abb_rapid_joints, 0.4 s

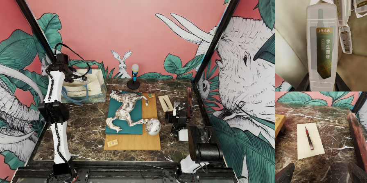R joints -1 90 22 42 3 -3, 383 -320 69, 89 -8 -46, -4 -100 8, 93. L joints 9 140 152 -66 -5 110, 585 406 204, 56 17 -81, -82 22 -52, 40. Camera -123 -61 900, 64 0 -77, 1 -100 1
T_ROB_R: MoveAbsJ [-0.6,90.3,21.6,41.7,3.1,-3.3], vmax, fine, tool0;
T_ROB_R: g_MoveTo 93.2;
T_ROB_L: MoveAbsJ [9.3,140.3,152.3,-65.8,-4.8,110.0], vmax, fine, tool0;
T_ROB_L: g_MoveTo 40.3;

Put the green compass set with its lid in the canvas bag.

T_ROB_L: MoveAbsJ [8.2,145.7,153.4,-68.5,-4.8,105.3], vmax, fine, tool0;
T_ROB_L: g_MoveTo 0.0;
